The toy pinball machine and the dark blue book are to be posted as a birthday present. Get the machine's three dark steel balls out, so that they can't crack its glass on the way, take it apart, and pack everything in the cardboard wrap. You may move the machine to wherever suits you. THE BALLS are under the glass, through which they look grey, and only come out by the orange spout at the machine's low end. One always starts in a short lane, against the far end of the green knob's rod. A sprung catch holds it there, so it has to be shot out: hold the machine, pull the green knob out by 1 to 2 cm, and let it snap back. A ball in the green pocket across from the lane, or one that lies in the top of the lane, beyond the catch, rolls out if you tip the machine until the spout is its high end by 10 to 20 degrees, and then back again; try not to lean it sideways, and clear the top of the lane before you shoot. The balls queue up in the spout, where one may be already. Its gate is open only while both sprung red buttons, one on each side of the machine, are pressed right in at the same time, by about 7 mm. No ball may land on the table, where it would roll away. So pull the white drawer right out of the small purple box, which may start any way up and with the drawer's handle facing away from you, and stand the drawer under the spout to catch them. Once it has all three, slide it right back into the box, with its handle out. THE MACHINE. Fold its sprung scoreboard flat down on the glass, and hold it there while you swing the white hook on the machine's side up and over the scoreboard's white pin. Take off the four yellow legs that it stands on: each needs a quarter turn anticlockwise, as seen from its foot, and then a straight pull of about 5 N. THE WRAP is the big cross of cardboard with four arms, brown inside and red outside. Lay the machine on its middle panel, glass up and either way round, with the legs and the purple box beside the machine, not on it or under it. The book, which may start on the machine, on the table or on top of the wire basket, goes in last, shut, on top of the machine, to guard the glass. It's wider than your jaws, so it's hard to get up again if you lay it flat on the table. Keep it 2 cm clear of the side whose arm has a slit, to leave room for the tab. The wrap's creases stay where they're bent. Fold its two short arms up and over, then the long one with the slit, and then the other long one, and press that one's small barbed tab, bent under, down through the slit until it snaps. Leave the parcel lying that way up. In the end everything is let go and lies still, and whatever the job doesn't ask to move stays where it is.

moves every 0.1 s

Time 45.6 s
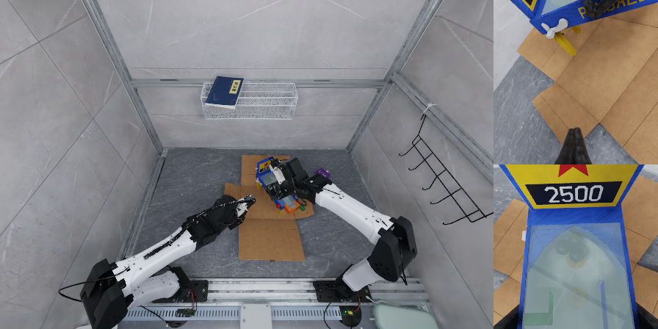C551 R529681368470578555588501547084 L491684346539562568560539430000

R492488508518492512490 L493516519486500474500
R488490512513484509490 L494515520487501474500
R484492516510477508490 L502510513491504480500
R484499516507473506490 L511507505495506487500
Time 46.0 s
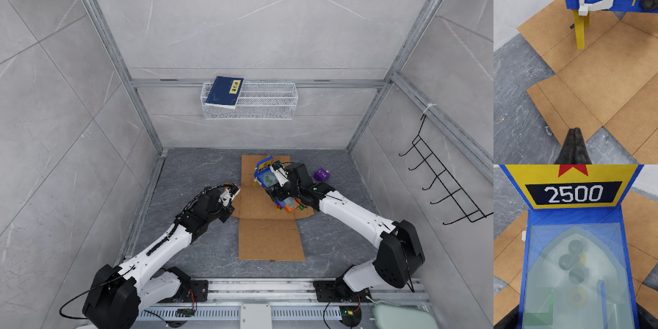C551 R528682371458569559582502557084 L484687353545561565572517433000

R483510512504470503490 L517503498498508492500
R481518507501468502490 L515503498499507495500
R480516504501467502490 L512505499499506496500
R479508504502466504490 L511505499500506497500
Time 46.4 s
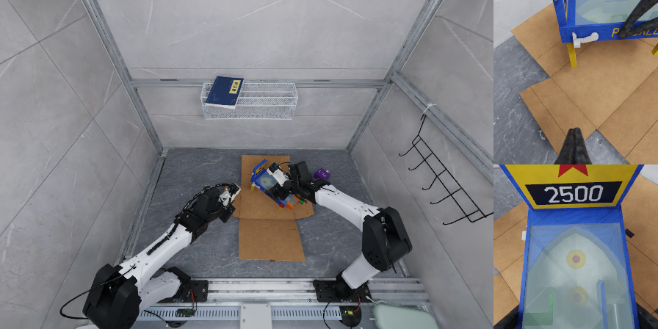C551 R526693375446571546567503575084 L486687353549560563571514431000

R478501506504466506490 L510505500500505497500
R478499506504466507490 L509505500500505498500
R482496499502473506490 L509506500500505498500
R484499495500474505490 L509506500500505498500
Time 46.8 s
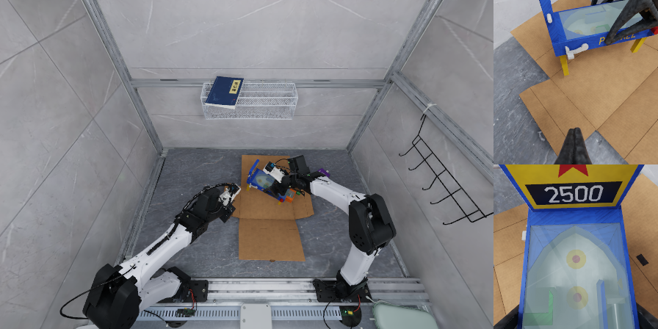C551 R523696381435568535547500588084 L486687353549560563571514431000

R486501490498476504490 L509506500500505498500
R487503490496476504490 L509506499499505498500
R491503487495481504490 L509506499499505498500
R493503484493483504490 L507506500500504499500
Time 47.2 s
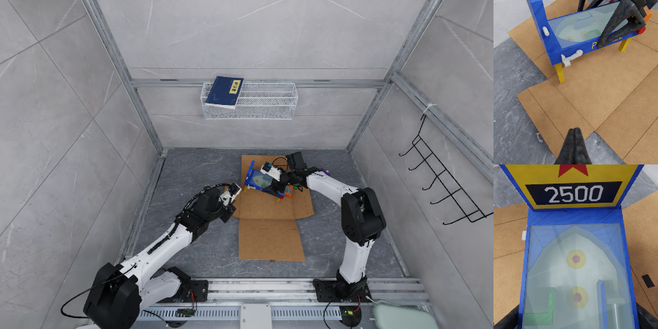C551 R520698384431567527533496594084 L486687353550560562571513430000

R494501483492484504490 L506505500500504499500
R492500485492484504490 L506505500500504499500
R493501485492484504490 L506505500500504499500
R494503483491484504490 L505505500500503499500
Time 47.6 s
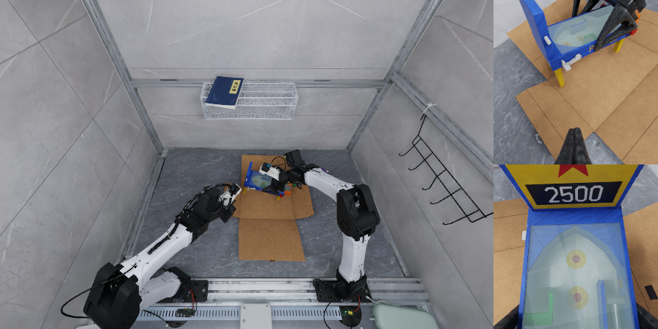C551 R519700385429567521524495597084 L487687353551560562570513430000

R495502481491486504490 L505505500500503500500
R496500480490489504490 L505505500500503500500
R496497478490491505490 L505505500500503500500
R496494479490493505490 L505505500500503500500
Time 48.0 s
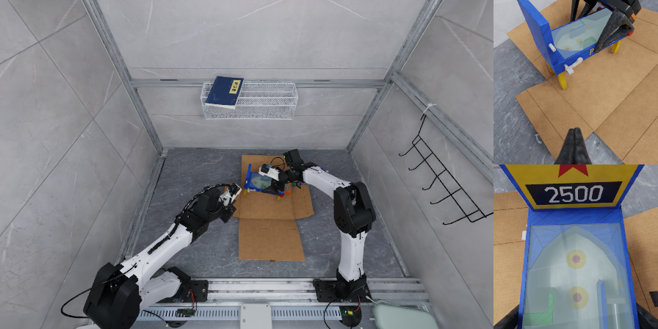C551 R519702385428568517518494598084 L487687353551559562570513430000

R496494480490493505490 L505505500
R496494480489494505490 L505505500500503500500
R496494480489494505490 L504504500
R496494480489494505490 L503502500
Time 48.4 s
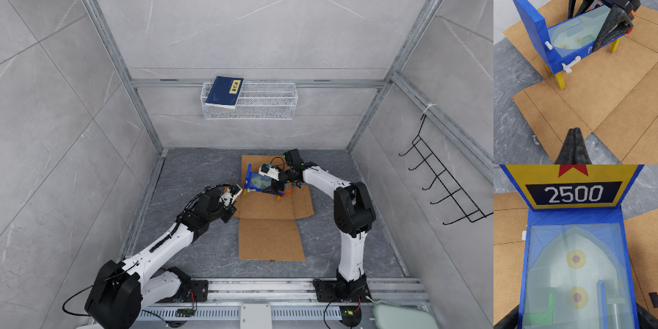C551 R519702385428568517517494598084 L487688353552560561570512429000

R496495480489494505490 L502500500
R496495480489494505490
R496495480489495505490
R496495480489495505490
R496495480489495505490
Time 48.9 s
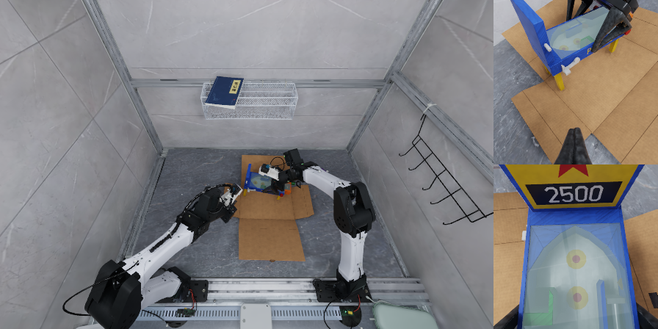C551 R519702385428568516517494598084 L488688353553559561569512429000

R496495480489495505490
R496495480489495505490
R497496481490495505490
R497496482490495505490
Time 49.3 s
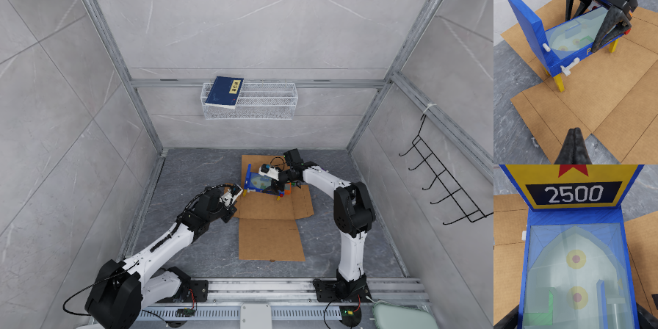C551 R519701385428567515516495599084 L488688352553559561568512428000

R497496483490495505490
R497496483491496504490
R498496483491496504490
R498497483491496504490
R498497483491496504490
R498497483491496504490
R498497483491496504490
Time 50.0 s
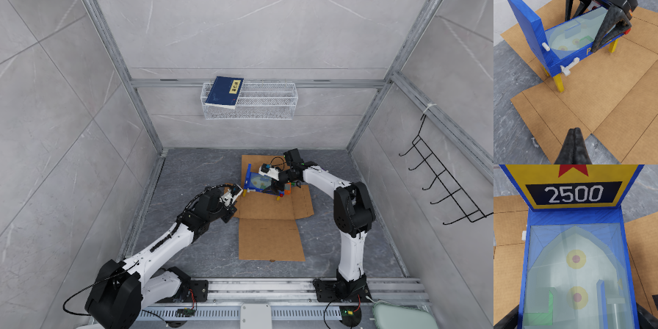C551 R518701385427567515516496599084 L488688352553559561568512428000

R497502481491496504490
R497508481491496503490
R496513481493497503490
R496519480493497502490
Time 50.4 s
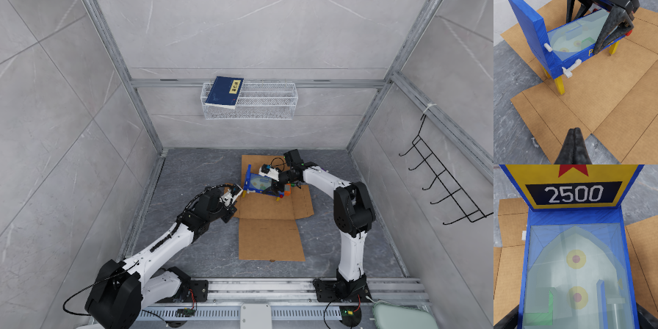C551 R518701383426566512514498599084 L488688352553559561568512428000

R497517482494498502490
R497508487495498502490
R499507489495499500514
R499507489496498500511
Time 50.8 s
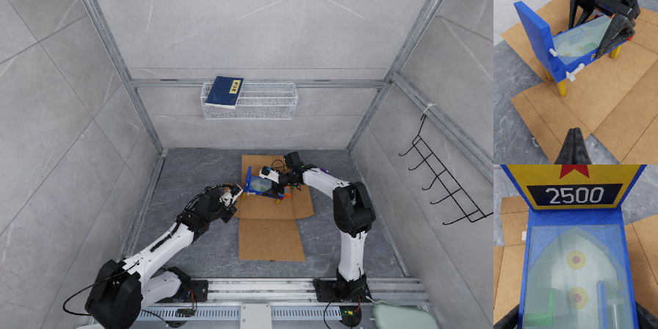C551 R518703382424564511514499599089 L488688352553559561568512428000

R499507488495498500509
R502511486494499498500
R503513486493499497500
R504513485493500496500
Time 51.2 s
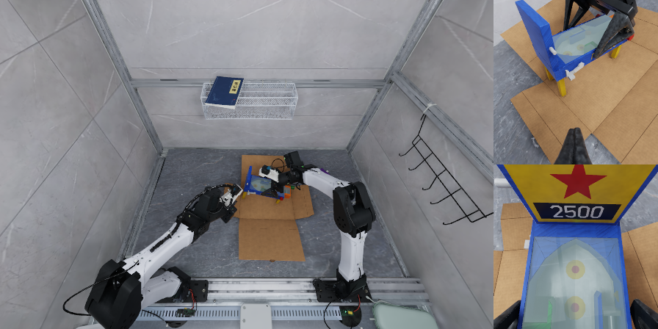C551 R517702383422562512513497599093 L488688352553559561568512428000

R504501485492500496500
R504488485492500496500
R501473487491504495500
R499463487490509495500
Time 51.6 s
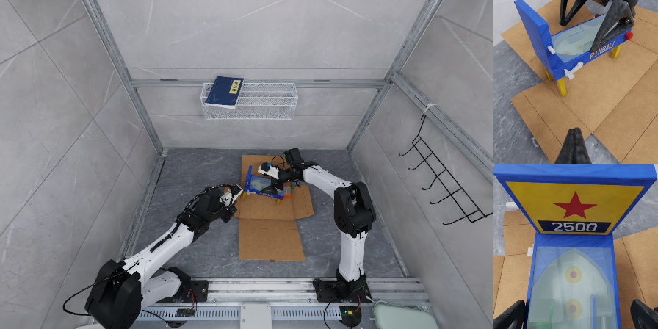C551 R516698384422562512513497599093 L488688352553559561568512428000

R497464489488515493500
R496472490485521492500
R496483493483525490460
R498491495481528489460
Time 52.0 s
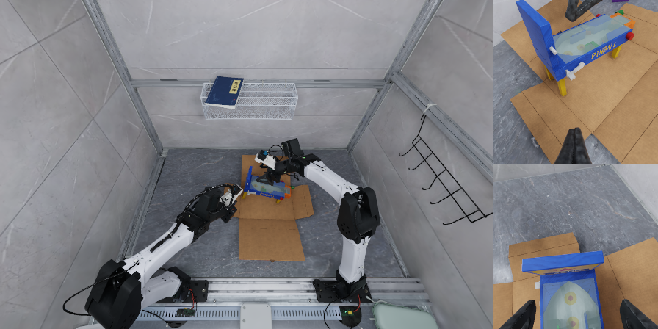C551 R511680386424561522528500596065 L488688352553559561568512428000

R500491498482529489460
R501489500483530489460
R492495502483529489460
R485506502484527489475
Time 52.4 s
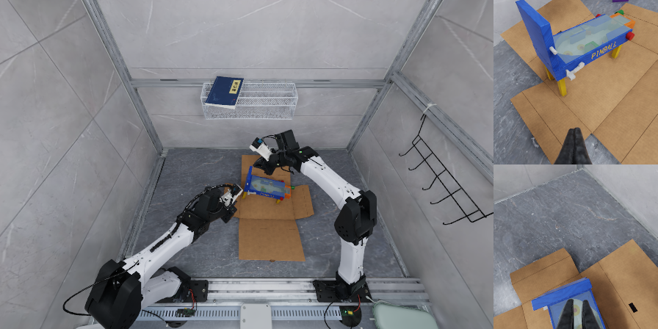C551 R505667389431563535549505587004 L488688352553559561568512428000

R485522501483523489492
R489540500482520488500
R495544501483518488500
R497538501486515489500
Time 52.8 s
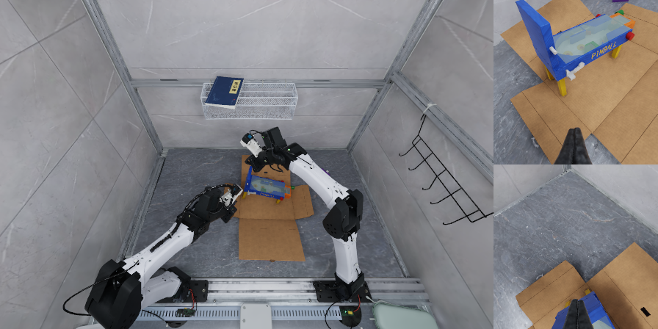C551 R496667391437567539561510579000 L488688352553559561568512428000

R497531499489512490500
R498528498490510490500
R500529497491509490500
R501532497491509490500
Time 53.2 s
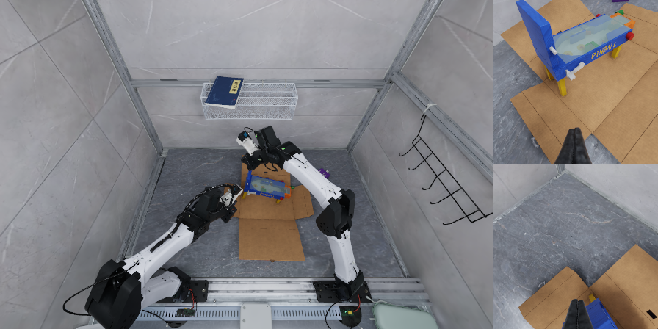C551 R493666392439568542565512575000 L488688352553559561568512428000

R502534496491508490500
R501532497491508490500
R502531497491507490500
R504530496492506490500
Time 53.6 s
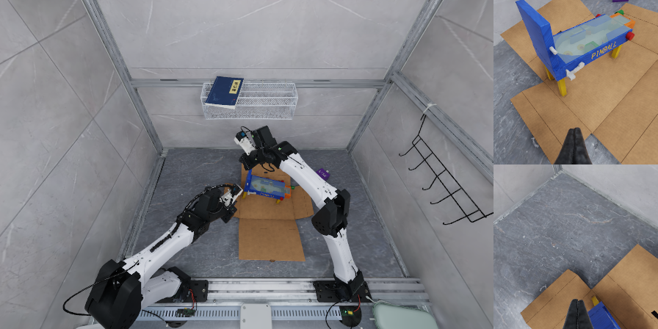C551 R490667393441568543567513573000 L488688352553559561568512428000

R507531495492505490500
R509531494492505490500
R508531495493504490500
R508530495493504490500
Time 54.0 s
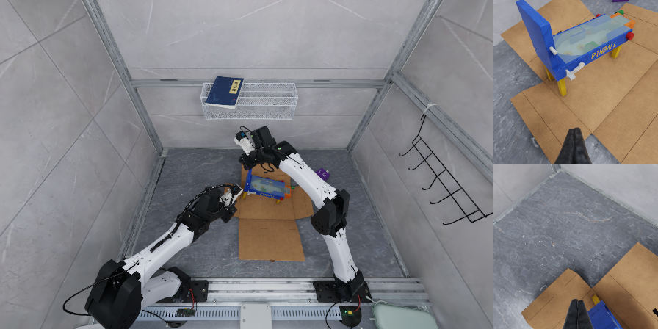C551 R490667393442569542568514572000 L488688352553559561568512428000

R507530495493504490500
R507530495493504490500
R507530495493504491500
R507531495493503491500
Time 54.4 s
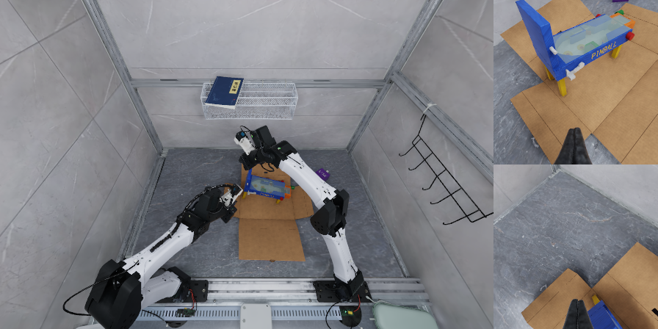C551 R490667393442569543569513571000 L488688352553559561568512428000

R507530495494503491500
R507530495494503491500
R507531495494503490500
R507531495494503490500
R507530495494503491500
R507530495494503491500
R507531495494503491500
R507531495494503491500
R507530495494503491500
R507527495494503491500
R507527495494503491500
R507527495494503491500
R507527495494503491500
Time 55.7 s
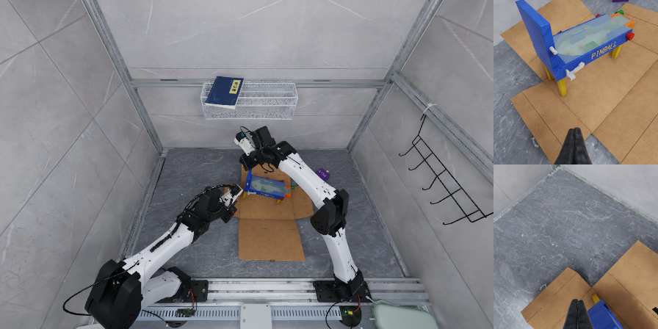C551 R491668393443570542569513571000 L488688352553559561568512428000

R507527495494503491500
R506525496495503492500
R505519496496502494500
R504511497497502496500
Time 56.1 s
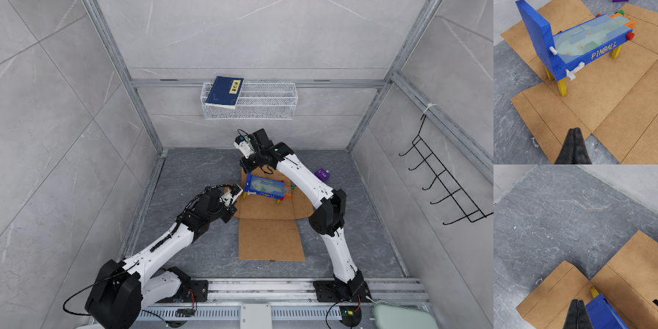C551 R492673392447575541571512570000 L488688352553559561568512428000

R503508498498501498500
R503507498
R502506499
R502506499
R500517501498502498500
R498528504498503498500
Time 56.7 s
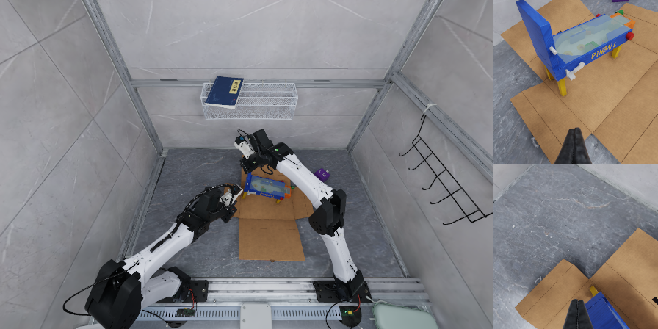C551 R492673392448575541571512569000 L488688352553559561568512428000

R499536506497504498500
R500535508498505498500
R507520507500504500500
R516510504
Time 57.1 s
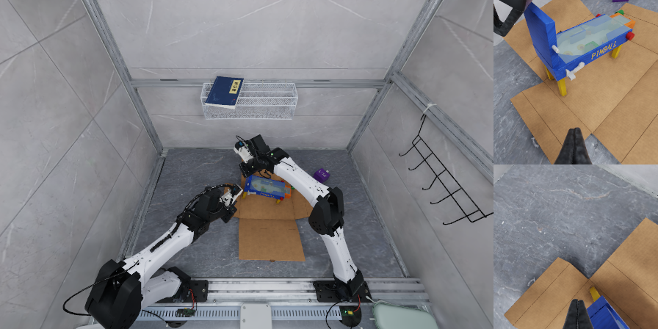C551 R492684393451577540573512567000 L488688352553559561568512428000

R526508498
R531497496
R532486499504500502500
R529481500506499504500
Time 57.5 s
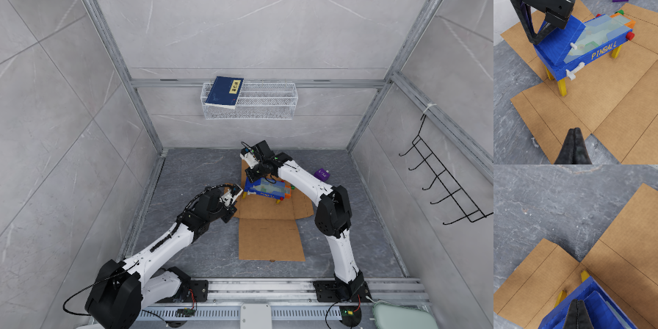C551 R500690391455581537575513564000 L488688352553559561568512428000

R525482499507491504500
R522487498507485503500
R520494497507479501500
R519499495506476500500
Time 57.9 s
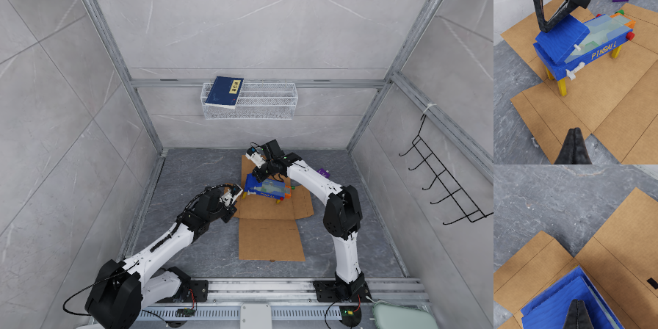C551 R505689391449578535568512572000 L488688352553559561568512428000

R518501493507473501500
R517501491508472502500
R514504489507474504500 L506509510502503497500
R511503489507476505500 L511519520503507494500
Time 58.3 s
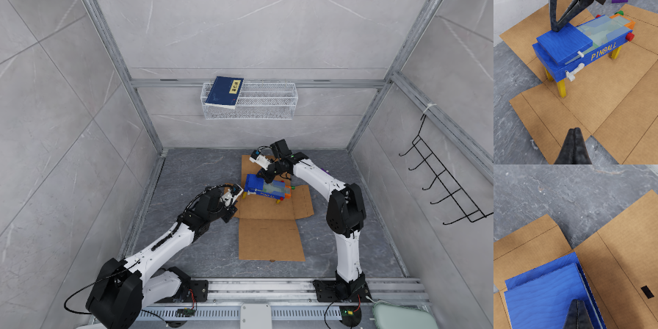C551 R511693390440576526548508587000 L489690354554559560568512427000

R508501490507478506500 L516526528505510492500
R504497491506483505500 L513513522506509492500
R503499491505485506500 L517501522510510490500
R503502491504486506500 L519494522513510489500
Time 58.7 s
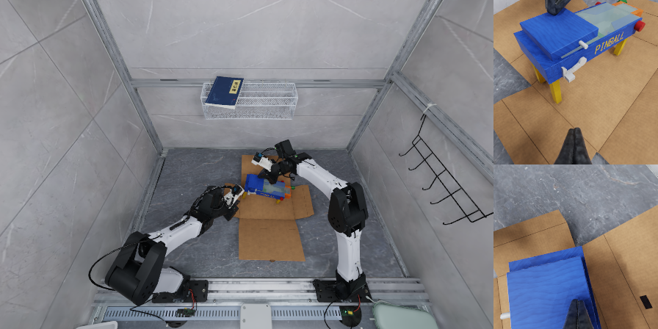C551 R512693389434572520534505594000 L492700360561556556564508423000

R504504491503487505500 L518500523511510490500
R504504492502488505500 L515504519509509492500
R504505493501489504500 L512499516509508493500
R504508493500491504500 L511494513509507494500
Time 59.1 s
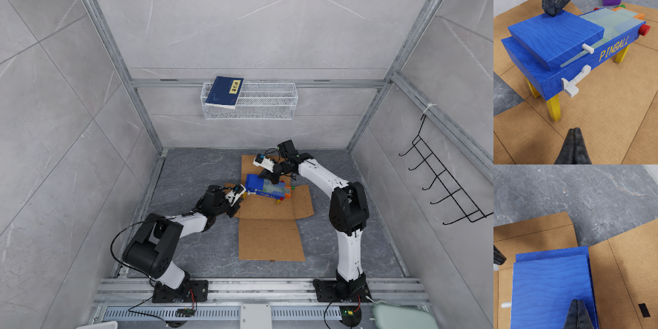C551 R513692389429569517525501597000 L495705365567550554559507420000

R504512493499492504500 L508490509508505495500
R504515493498493504500 L506489506506504496500
R504518493498494505500 L504489505505503497500
R505519493497495505500 L503491504504502498500
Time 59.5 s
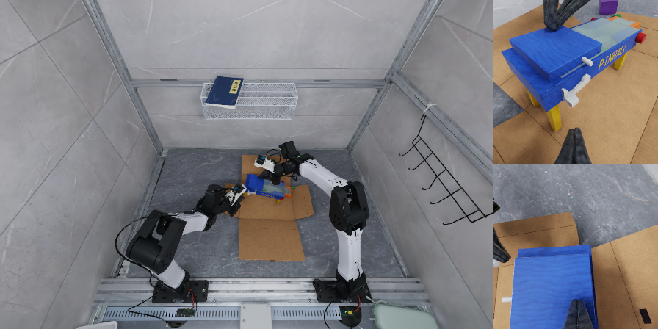C551 R513693389427566515520500598000 L496704366570546554558508419000

R505519493498495505500 L502494503503502499500
R505520492497495503500 L502495503
R506520492496497501500 L502495503
R506520492496498499500 L501495503
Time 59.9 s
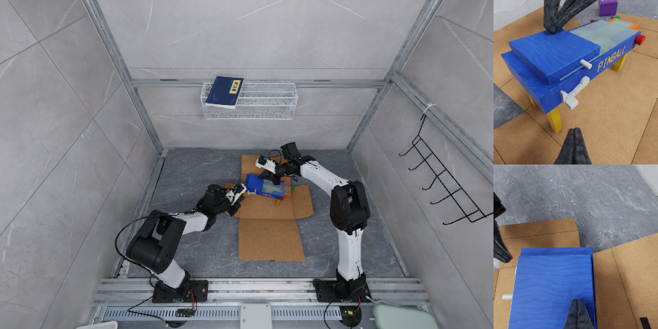C551 R513693389422561513516499599000 L496704367571546554557508418000

R506520492495499499500 L501495503
R506520492495499498500 L501495503
R507520492494499498500 L502495503
R507521492494500497500 L502495503
